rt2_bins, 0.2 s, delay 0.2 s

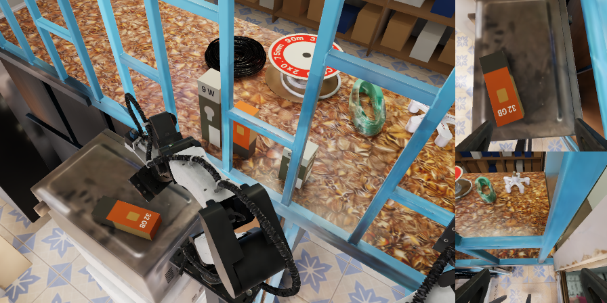R 188 -218 325, 83 -2 -55, -2 -100 0, 94. L 79 413 113, 3 58 -82, 100 -7 0, 87. Camera -231 -22 828, 52 36 -78, 57 -82 0

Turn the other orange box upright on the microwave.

0 128 128 128 128 128 128 0 116 128 113 124 128 141 15
